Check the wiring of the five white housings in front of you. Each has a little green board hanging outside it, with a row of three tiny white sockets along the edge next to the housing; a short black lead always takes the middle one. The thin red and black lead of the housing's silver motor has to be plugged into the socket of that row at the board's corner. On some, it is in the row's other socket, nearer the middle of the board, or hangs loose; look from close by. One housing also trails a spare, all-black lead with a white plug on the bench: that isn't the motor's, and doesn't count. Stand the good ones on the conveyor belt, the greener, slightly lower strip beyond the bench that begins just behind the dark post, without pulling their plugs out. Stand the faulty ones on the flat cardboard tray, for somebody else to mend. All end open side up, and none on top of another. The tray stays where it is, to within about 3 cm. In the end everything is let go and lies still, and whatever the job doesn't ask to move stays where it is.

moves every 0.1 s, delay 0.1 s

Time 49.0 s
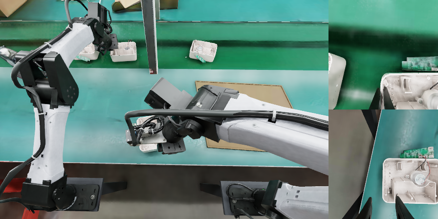C564 R495613276459591490480502598031 L434631402492582557599501512003

R499498500
R500498500
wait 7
R493503494500500500506 L500500499500500500519
R485508488500501500506 L500500500500500500519
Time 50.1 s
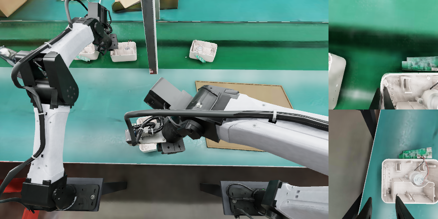C564 R494613276458590491480501598033 L434631402492582557599501512005

R485513486 L500486500502500500513
R490520488498502497500 L500472501504500500500
R497528492497503495500 L500460500505500499500
R501536492497503494500 L500448500507500499500
